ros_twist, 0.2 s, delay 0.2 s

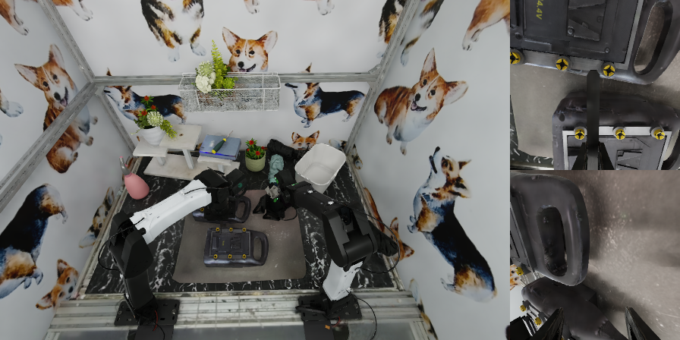R 319 -82 80, 5 66 -75, -8 -75 -66, 52. L 270 62 149, 15 8 -99, 2 -100 -7, 9. Camera -127 -58 880, 65 -1 -76, -2 -100 -1

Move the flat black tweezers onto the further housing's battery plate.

right_twist: {linear: {x: 0.000, y: 0.000, z: 0.000}, angular: {x: 0.00, y: 0.00, z: 0.00}}
right_gripper: {position: 0.052}
left_twist: {linear: {x: 0.109, y: 0.043, z: -0.002}, angular: {x: -0.01, y: -0.07, z: -0.14}}
left_gripper: {position: 0.000}
